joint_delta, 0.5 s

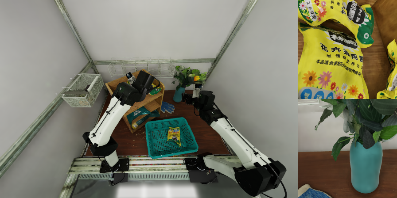R joints 13 70 64 -13 8 8, 405 -245 310, 94 5 -34, 2 -100 -9, 89. L joints -46 104 138 -79 -35 -61, 365 103 405, 81 3 -59, 34 -84 42, 87. Camera -40 57 789, 65 0 -76, -1 -100 -1

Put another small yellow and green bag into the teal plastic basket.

L501501500463476504501
